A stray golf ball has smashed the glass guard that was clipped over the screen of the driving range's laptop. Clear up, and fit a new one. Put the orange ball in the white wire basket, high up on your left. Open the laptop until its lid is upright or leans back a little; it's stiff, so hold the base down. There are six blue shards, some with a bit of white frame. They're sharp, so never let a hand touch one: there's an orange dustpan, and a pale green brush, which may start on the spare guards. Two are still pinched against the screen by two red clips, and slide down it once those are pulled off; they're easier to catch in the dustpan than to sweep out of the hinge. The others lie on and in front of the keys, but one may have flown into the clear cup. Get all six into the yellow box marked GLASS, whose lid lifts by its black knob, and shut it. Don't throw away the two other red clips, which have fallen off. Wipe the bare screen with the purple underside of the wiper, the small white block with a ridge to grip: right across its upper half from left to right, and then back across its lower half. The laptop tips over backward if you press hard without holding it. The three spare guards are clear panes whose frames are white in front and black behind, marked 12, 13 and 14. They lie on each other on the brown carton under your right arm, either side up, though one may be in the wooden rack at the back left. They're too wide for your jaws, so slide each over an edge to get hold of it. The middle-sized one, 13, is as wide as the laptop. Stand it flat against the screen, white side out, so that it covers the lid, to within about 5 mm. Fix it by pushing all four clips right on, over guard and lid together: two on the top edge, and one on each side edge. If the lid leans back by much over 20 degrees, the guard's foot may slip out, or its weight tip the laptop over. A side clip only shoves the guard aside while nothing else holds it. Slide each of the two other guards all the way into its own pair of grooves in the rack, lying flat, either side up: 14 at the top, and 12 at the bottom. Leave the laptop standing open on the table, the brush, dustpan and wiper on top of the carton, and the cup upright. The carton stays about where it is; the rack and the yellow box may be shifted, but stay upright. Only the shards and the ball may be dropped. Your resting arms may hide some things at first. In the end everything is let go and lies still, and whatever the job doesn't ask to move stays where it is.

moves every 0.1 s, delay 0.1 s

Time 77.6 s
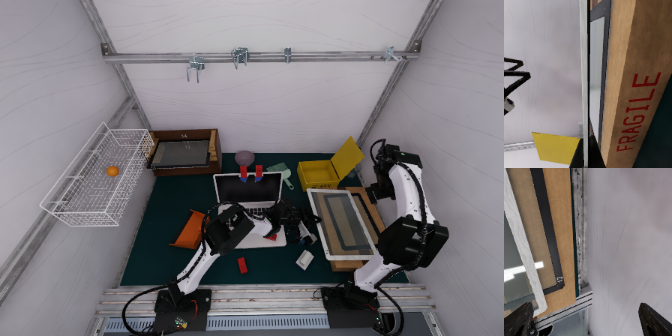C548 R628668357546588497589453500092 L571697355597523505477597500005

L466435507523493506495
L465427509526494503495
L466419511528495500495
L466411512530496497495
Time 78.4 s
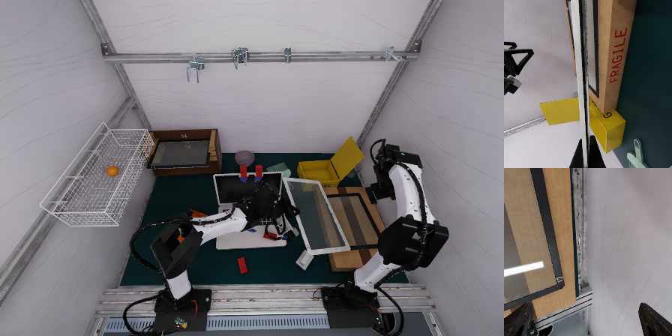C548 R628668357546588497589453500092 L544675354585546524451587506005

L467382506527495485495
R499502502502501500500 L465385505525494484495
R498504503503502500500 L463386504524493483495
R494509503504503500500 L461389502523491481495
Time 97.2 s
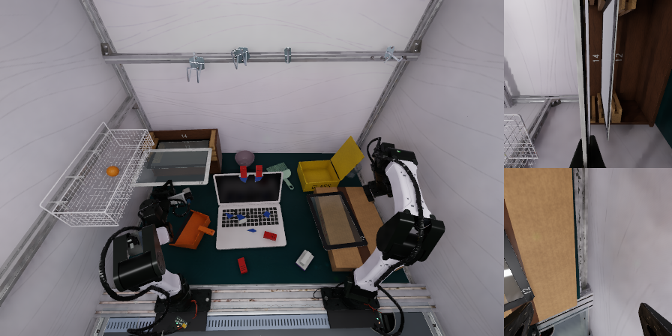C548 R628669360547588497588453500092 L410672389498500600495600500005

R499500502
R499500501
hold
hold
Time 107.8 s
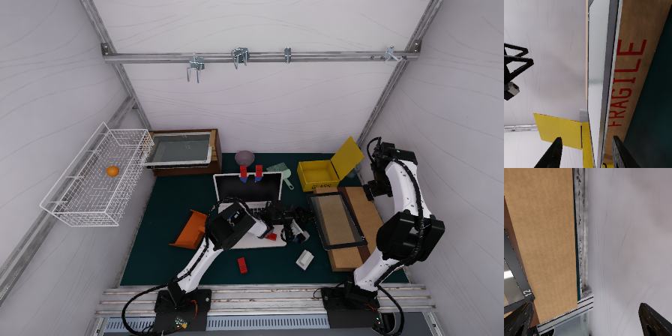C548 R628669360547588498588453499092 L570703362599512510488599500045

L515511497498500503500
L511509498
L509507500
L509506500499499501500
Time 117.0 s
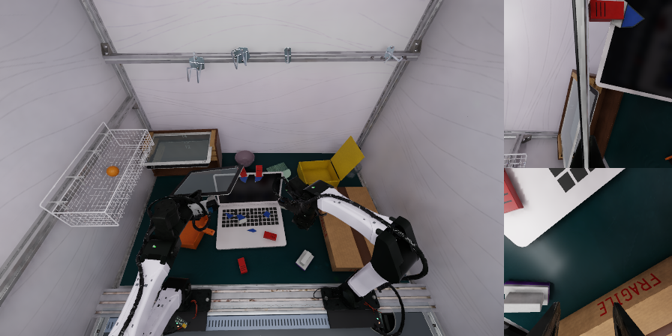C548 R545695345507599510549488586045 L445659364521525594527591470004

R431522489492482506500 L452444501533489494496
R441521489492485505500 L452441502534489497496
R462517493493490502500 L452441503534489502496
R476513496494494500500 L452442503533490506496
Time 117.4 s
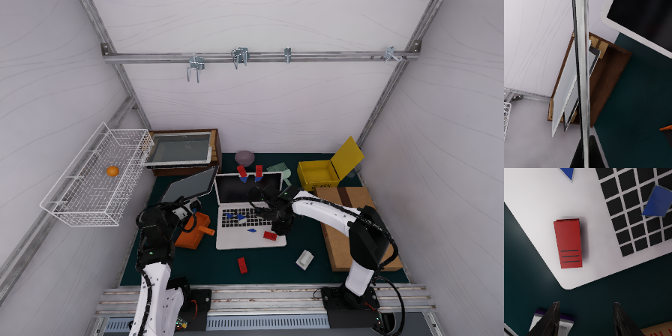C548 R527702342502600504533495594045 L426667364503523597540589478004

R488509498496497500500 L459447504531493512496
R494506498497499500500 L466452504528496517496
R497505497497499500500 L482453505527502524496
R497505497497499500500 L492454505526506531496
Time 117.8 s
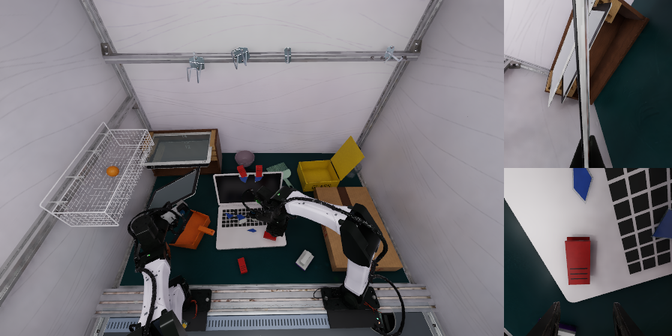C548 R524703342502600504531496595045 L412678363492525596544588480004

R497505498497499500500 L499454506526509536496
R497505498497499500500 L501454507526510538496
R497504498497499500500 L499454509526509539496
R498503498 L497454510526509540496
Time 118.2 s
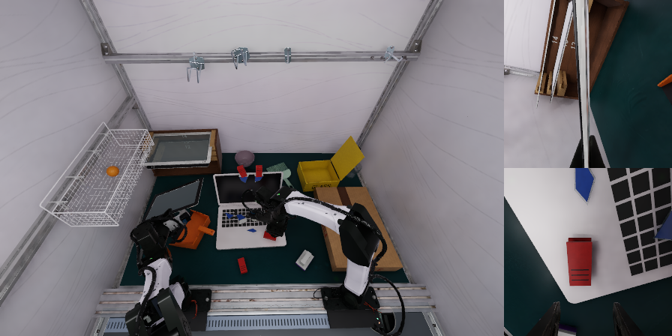C548 R524703342502600502530498595045 L413689362496527596528592475004

L494451512527507538496
L493447514529506536496
L492440519531504530496
L491435524533502526496
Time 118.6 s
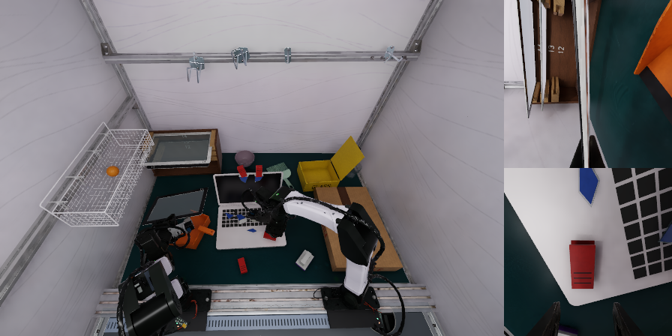C548 R524704342501600501530499595045 L413699362498529596514595471004

L492443528529502520496
L493456530525502515496
L494450526525502515496
L491439523527501516496
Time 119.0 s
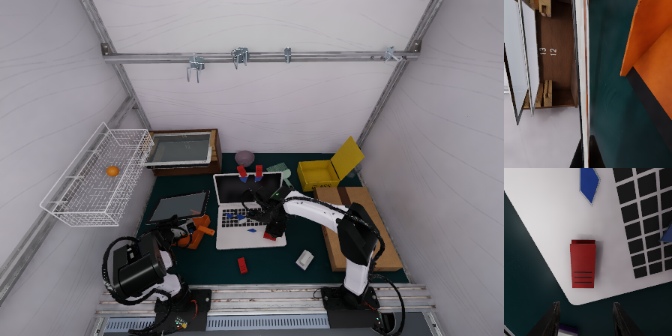C548 R524704342502600501530499595045 L413705366499530595511595471004

L491434519526501514496
L491434518526501514496
L491435518526501514496
L491435518526501514496
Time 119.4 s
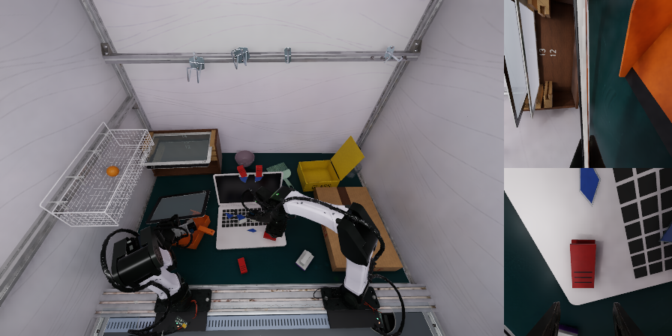C548 R524704342502600501530499595045 L413704366499528596511595472004

L492438517525501513496
L495445512522501512496
L498455507518501510496
L499464504515501509496
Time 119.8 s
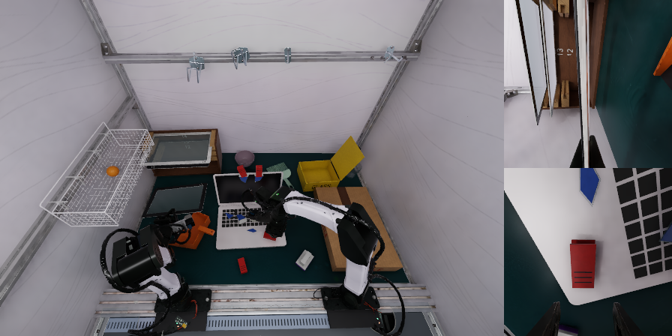C548 R524704342502600501530499595045 L411696370497518598506598482004

L500471503512501507496
L499477503510500506496
L499481502508500505496
L499485501506500504496
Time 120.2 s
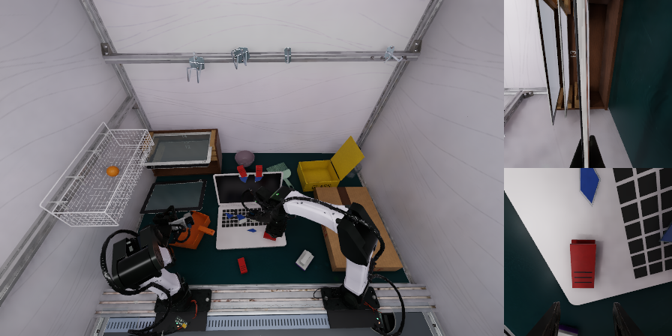C548 R524704342502600501530499595045 L411691370498511599501599489004

L499490501504499503496
L499494501
L499497500
L497499500
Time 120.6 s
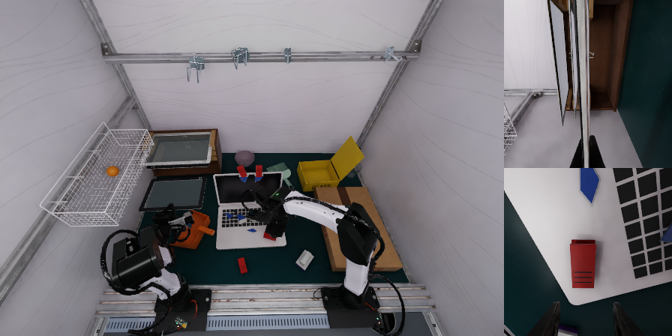C548 R524704342502600501530499595045 L411689371498507600499600493004

L497501500
L498501500
L498501500
hold
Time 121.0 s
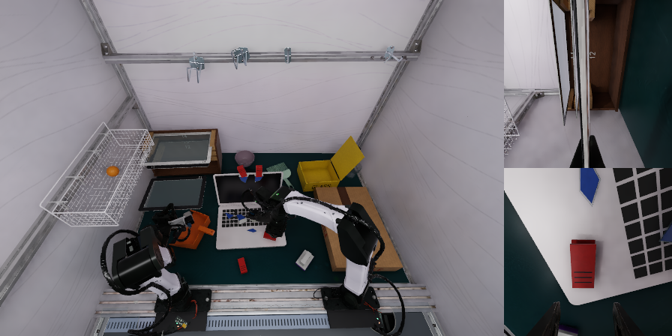C548 R524704342502600501530499595045 L411688371498507600499600493004

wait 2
L500502500
L500503500
L500503500
R499508501500502501500 L497499506501499500496
R497515501501503502500 L493496513503498501496
R499525499500503501500 L493499523503498501496
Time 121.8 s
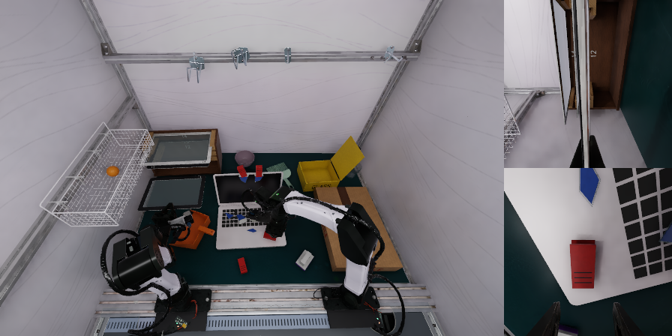C548 R523704342501600501530498595045 L410687372497506600498600494004

R502532495499503499500 L496504529
R502529496 L498505532
R500522498499501500500 L498504532503500501496
R498513501 L496502532503499501496
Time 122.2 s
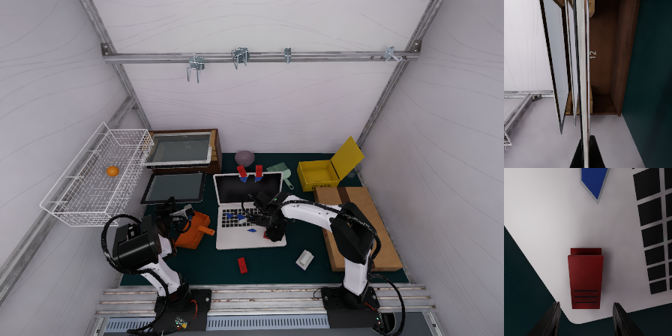C548 R524712341503600500531499595045 L409690382497506600498600494004

R497509501 L496503530503499501496
R499507500500500501500 L498502520
R501506499 L499504517502500500496
R501505498 L500504515
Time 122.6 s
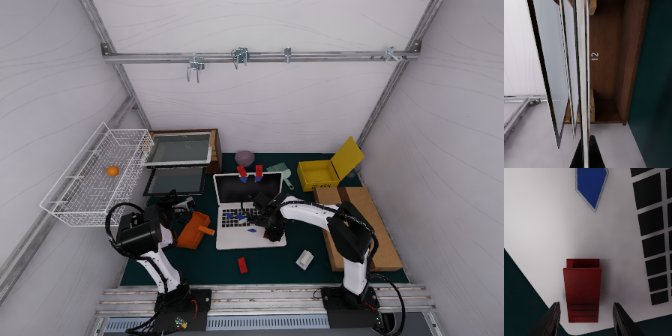C548 R523713342501600501531499595045 L408690391497504600497600496004

R502505497 L501504517502501500496
R503505497 L502503512
R502504497 L501504509
R501502498 L501504507502500499496
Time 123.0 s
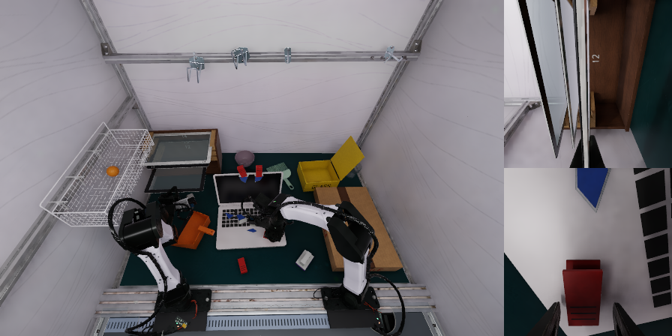C548 R523715341502600500531499595045 L408691395498503600496600497004

L501505508
L501505509
L502504509
L502503509
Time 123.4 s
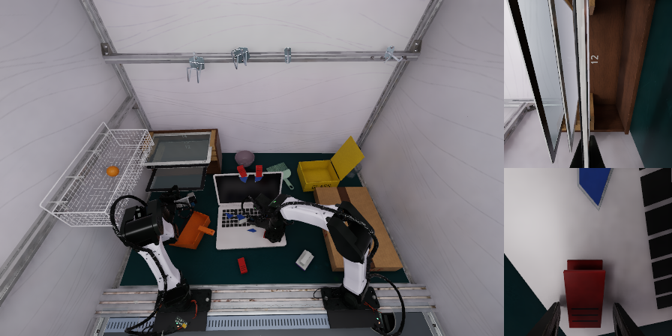C548 R523715341502600500531499595045 L408692398498502600496600498004

L502503506
L501503503
L501503500
L501504500
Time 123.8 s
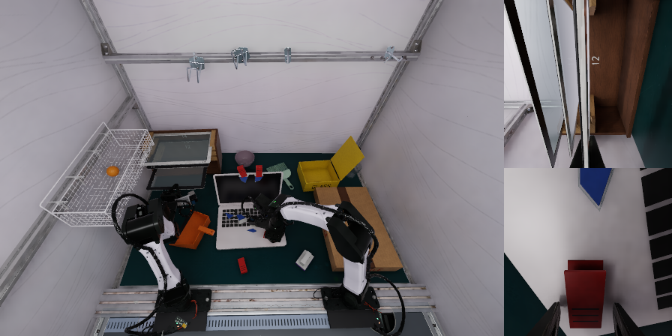C548 R523715341502600500531500595045 L409692400498502600496600498004

L501504500
L501503500
L501503500
hold
hold
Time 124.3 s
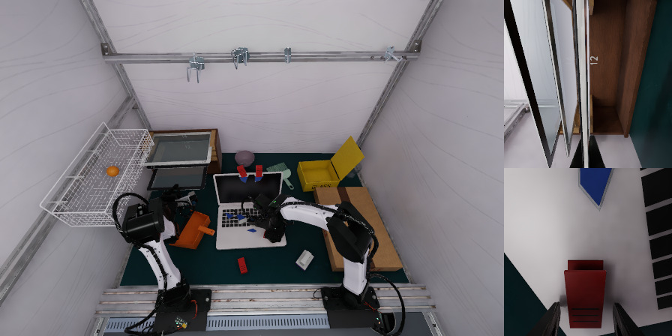C548 R523715341502600500531500595045 L409693400498501600497600499004

hold
hold
hold
hold
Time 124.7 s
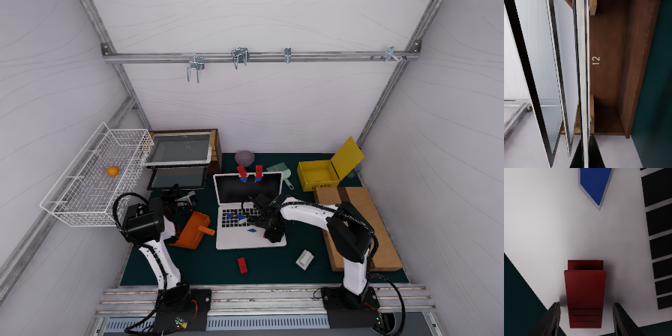C548 R523715341502600500531500595045 L409692400498500600497600499004

hold
R500500500500500500460 L501500503500501500496
R500500500500500500460 L501499505501501501496
R500500500500500500475 L501499507
R500500500500500500475 L501499505
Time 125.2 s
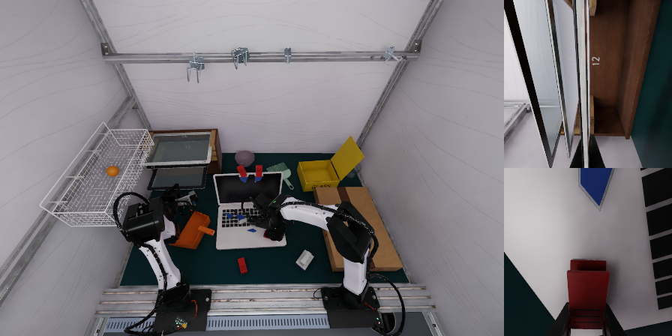C548 R523715341501600500531500595026 L409692401498500600497600500004

R500500500500500500475 L501498503
L500498501
L500498501
L500498501
L500498501
L500498501
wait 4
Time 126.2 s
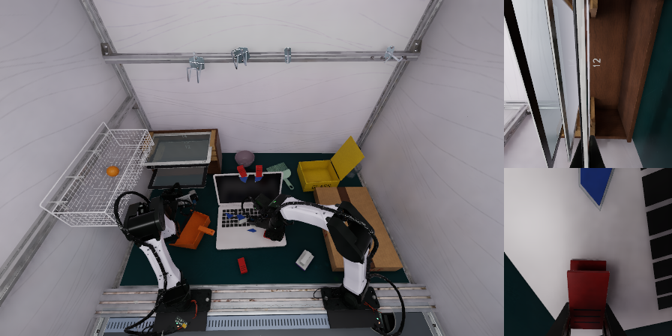C548 R523715341502600500531500595026 L409692401499500600497600500004

R503491499499501499490 L501499497500501500496
R505483497499502498490 L503499493500502499496
R506478492499504499490 L502495486
R505474488501506501490 L501492480500501498496
R502476476503505503490 L501488481
R501481464503504504490 L498483485503500499496
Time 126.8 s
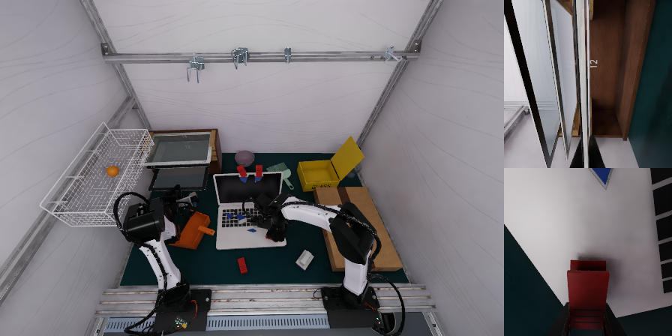C548 R525710337503600499534500594026 L410692398500501600497600499004

R501489455502503503490 L496486489503500498496
R497494456502501504490 L498493494
R493496461503500505490 L499496499
R490496466503499506490 L500496502
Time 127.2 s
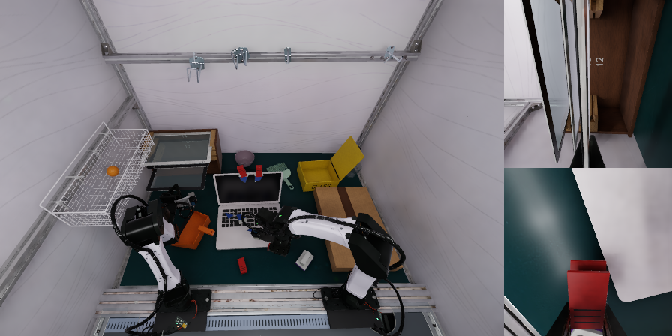C548 R526709321503600499532500595026 L409690397499499600498600501004

R490496477503499506490 L499496503
R493503488502501504490 L499497506502501499496
R496508495502502503490 L499501506
R497511498 L499504507
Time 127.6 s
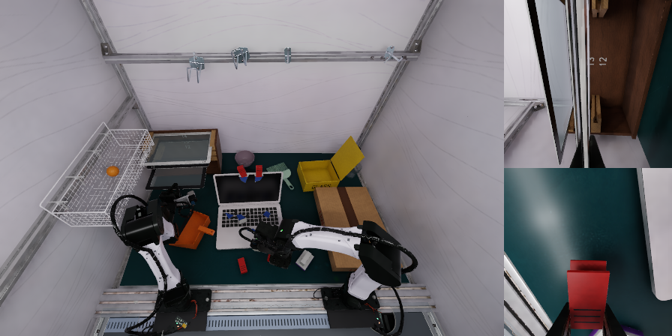C548 R526711314501600500530500595026 L409688399499497600497600503004

R496510499501501502490 L500505505
R495508501 L501502503
R495508502
R497510501501501500490
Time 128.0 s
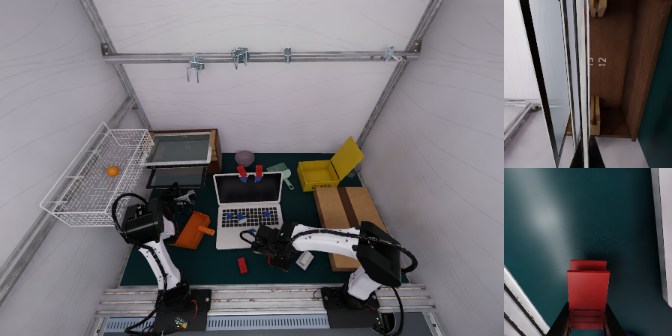C548 R526714314500600500531499595026 L409689400499497600497600503004

R498510500
R499510500
R500510500500500499490
R500507501
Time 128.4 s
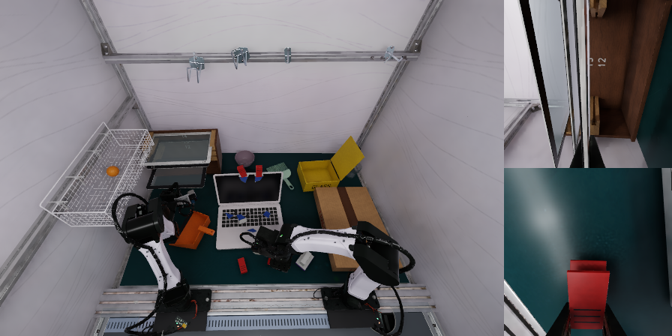C548 R526716313501600500531500595026 L409690400499498600498600502004

R498505501
R498503502
R498503502
R499503501
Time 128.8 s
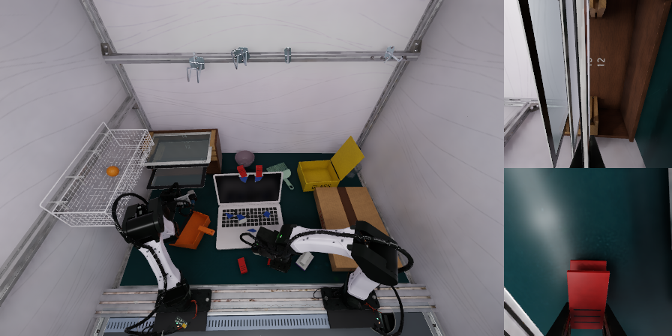C548 R526717313501600500531500595026 L409690400499498600499600502004

R499502501
R499502501
hold
hold
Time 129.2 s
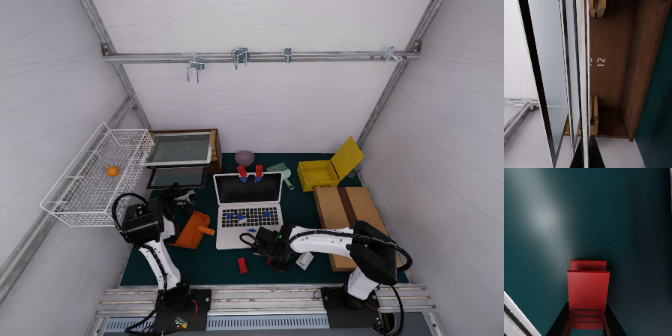C548 R526718313501600500531500595026 L409690400499498600499600502004

hold
hold
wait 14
R500499500500500500523 L500501501
R500500500500500500523 L499504503500500500496
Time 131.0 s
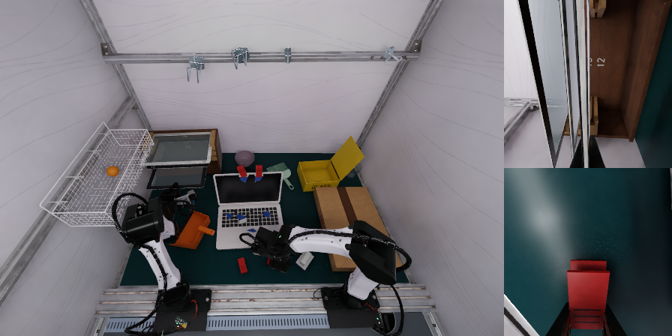C548 R526718313501600500531500595027 L409690400499498600499600502004

R502496499500500499520 L499503503
R503493499499500498500
R506486499499501497500 L500497500
R506480499499501497500 L500497500
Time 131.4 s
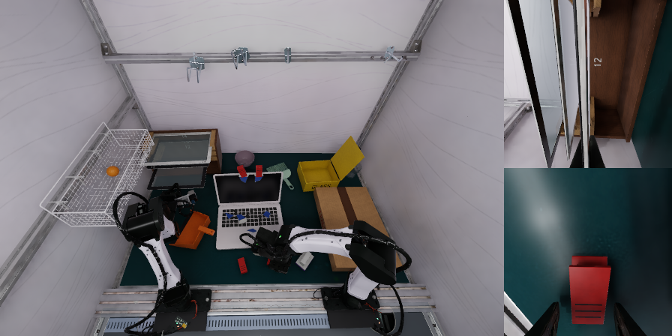C548 R527717313503600499531500595047 L409692401499499600499600501004

R501469505501503502500 L500497500
R497461511502505506500 L500497500
R506464528505514511500 L500497500
R516471543506523513500 L500497500
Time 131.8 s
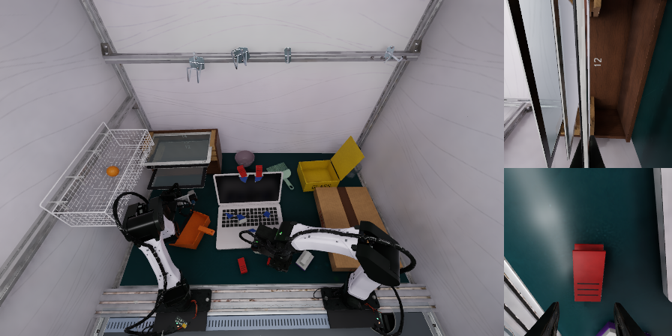C548 R526709315500600501534499594047 L409692401499499600499600501004

R530480557506530513500 L500497500
R534487562506533513500 L500497500
R533489569507533513500 L500497500
R529487575508532514500 L500497500
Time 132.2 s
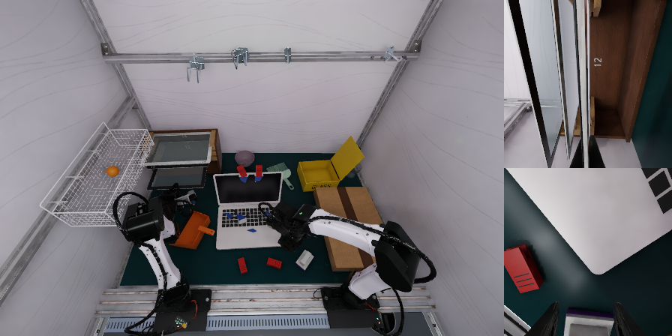C548 R538705335492599508565499576047 L409692401499499600499600501004

R528488578508530512500 L500497500
R527489581507527511500 L500497500
R523493581504522507495 L500497500
R522495578501519505495 L500497500
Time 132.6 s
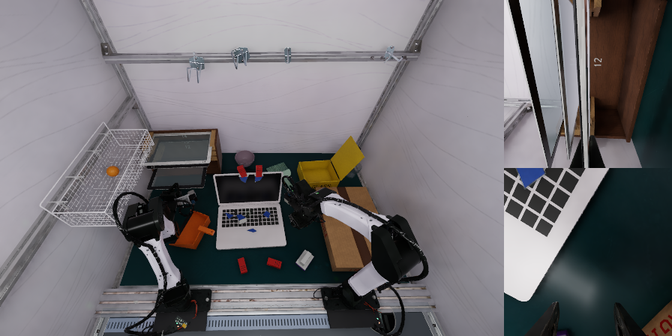C548 R550704358489598516586501551046 L408692401499499600499600501004

R518494578501514501500 L500497500
R516493577501510499500 L500497500
R506491575501505497500 L500497500
R500491572502501495500 L500497500
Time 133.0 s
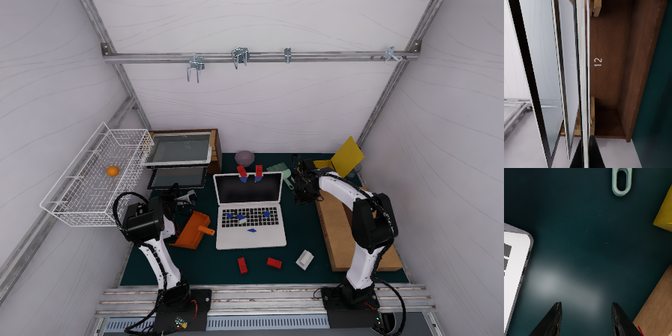C548 R554703386490598519592502538043 L408692401499499600499600501004

R491495564502497494500 L500497499
R487500556501495493500 L500497499
R488508547501496493500 L500497500
R487514541501496494500 L500497500
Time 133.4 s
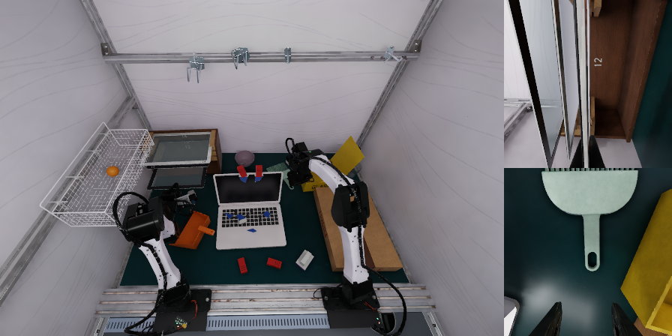C548 R549702409494597525591496540043 L408692401499499600499600501004

R490516527500498496500 L500497499
R493514519500499498500 L500498499
R498508508 L500497499
R501502503 L500497499
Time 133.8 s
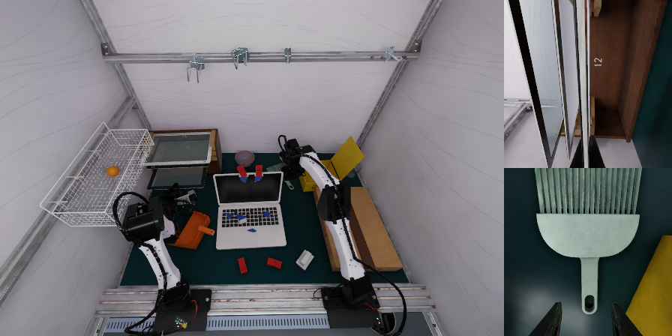C548 R545707417496597525591493542043 L408692401499499600499600501004

R502499502 L500497500
R501499502 L500498500
R501499503 L500498500
R501499504 L500497500
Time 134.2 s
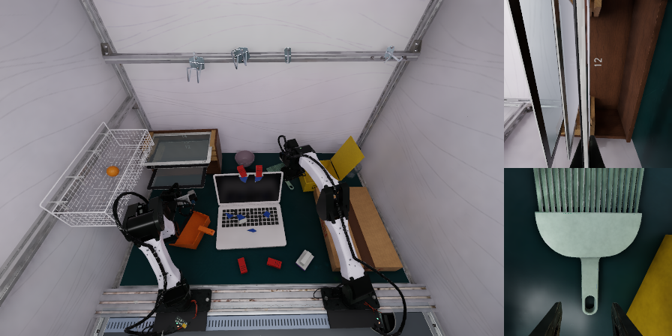C548 R546707416496597524591493542043 L408692401499499600499600501004

R501499503 L500498500
R501500502 L500498500
R501502501 L500498499
R501502501 L500498499
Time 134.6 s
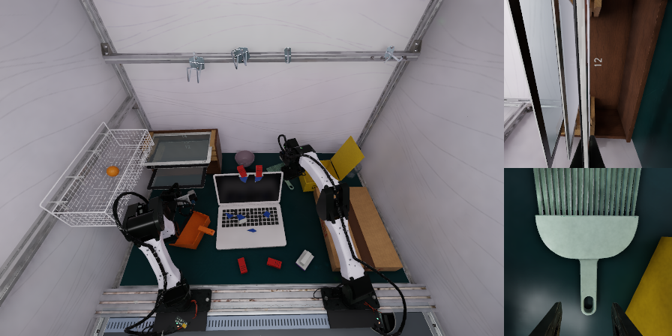C548 R546706417496597525591493542043 L408692401499499600499600501004

R500502501 L501497500
L500497500
L500498500
R500498501 L500498500
R500498501 L500497500
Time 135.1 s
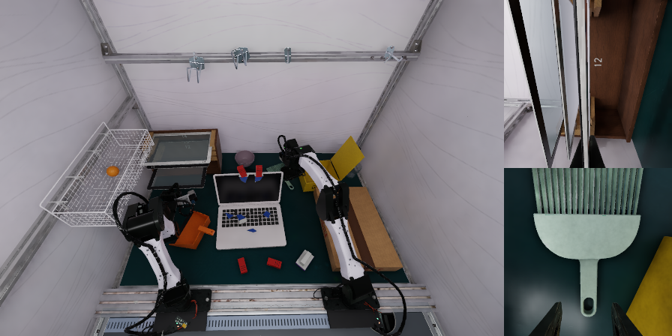C548 R546707417496597525590493542043 L408692401499499600499600501004

L500497500
L500497500
L500497500
L500498499
L500497500
L500497500
L500498500
L500498500
L500497500
L500498500
R501505507503500502500
R502510513505500503500 L500499499
R503517509503500503500
R503514505502500502500
R503510503
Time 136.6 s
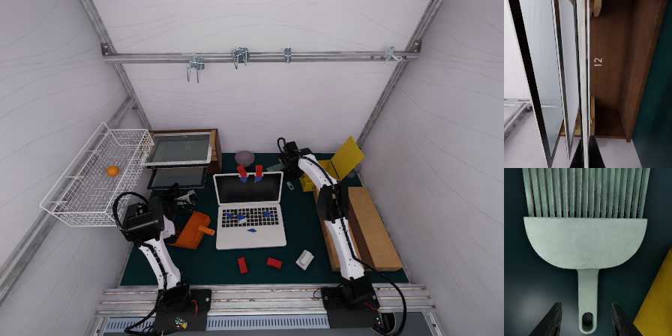C548 R546714419496597525590492542043 L408692401499499600499600501004

R501505501
R500502500502499502500
R499496500502499502500
R499493501502499502500 L500498499
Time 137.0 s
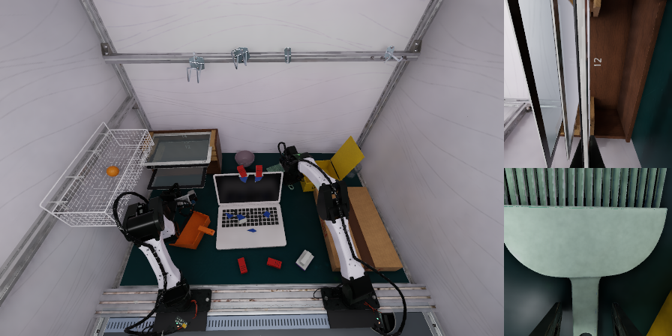C548 R547719419497597525590492542043 L408692401499499600500600501004

R499495498 L500497499
R500498496500499501500 L500496499
R500500494499499500500 L500496499
R500500494 L500496499
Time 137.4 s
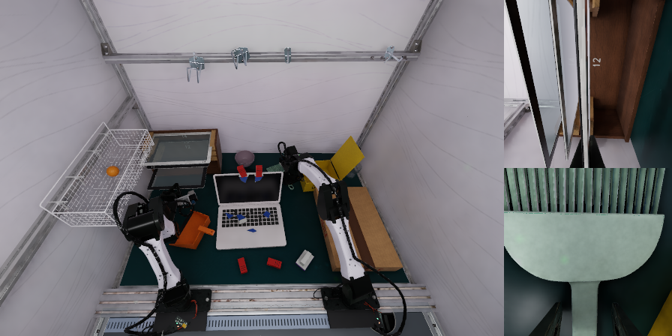C548 R547719419496596526590492542043 L409692401499499600500600501004

R500500494 L500496500
R501499495 L500496500
R501500494 L500496500
R501499495 L500496500
R501500495 L500496500
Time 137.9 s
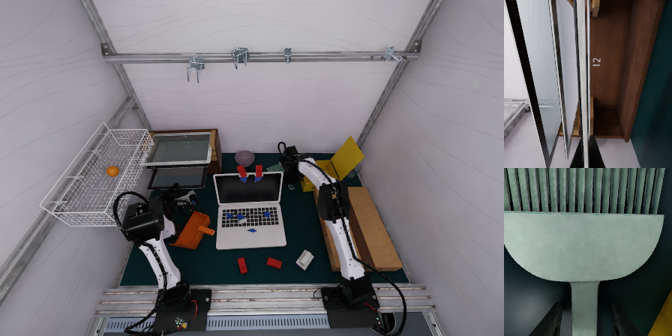C548 R547719419496596527590492542043 L409692401499499600500600501004

R501500495 L500496500
R501500495 L500496500
R501500495 L500496500
R501500496 L500496500
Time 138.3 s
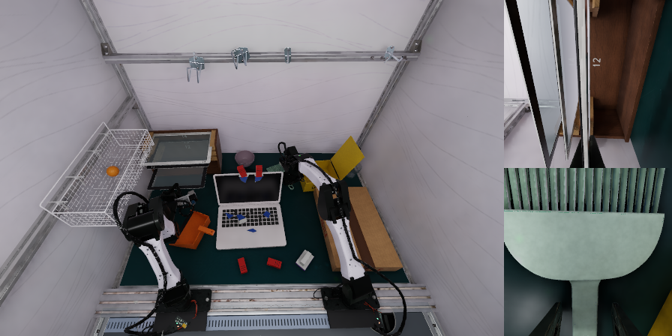C548 R547719419496596526590492543043 L409692401499499600500600501004

R500499497 L500496500
R500499498 L500496500
L500496500
L500496500
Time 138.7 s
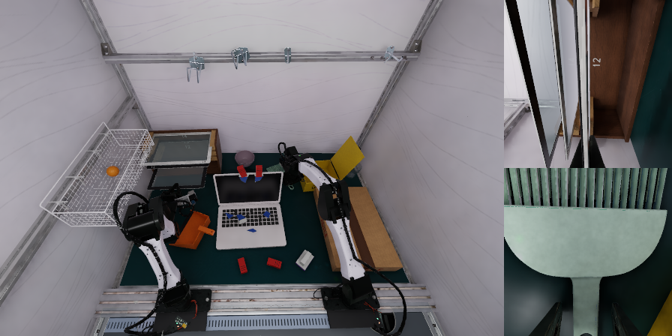C548 R547719418496597525590492543043 L409692401499499600500600501004

L500496500
L500496500
L500496500
L500496500
L500496500
L500496500
L500496500
L500495500
L500496500
L500496500
L500496500
L499496503
L499495505
L498496506
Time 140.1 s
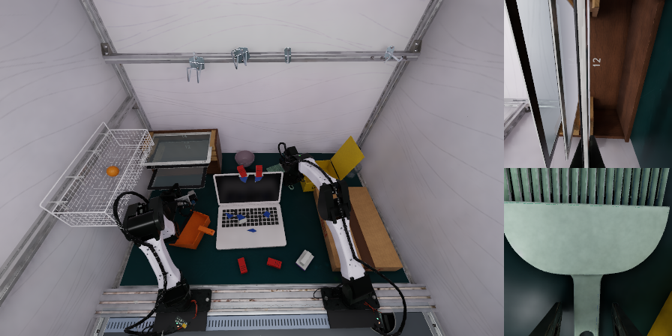C548 R547719418496597525590493543043 L409692401499499600500600501004

L498496509
L498496511502500501496
L499497510
L499498510
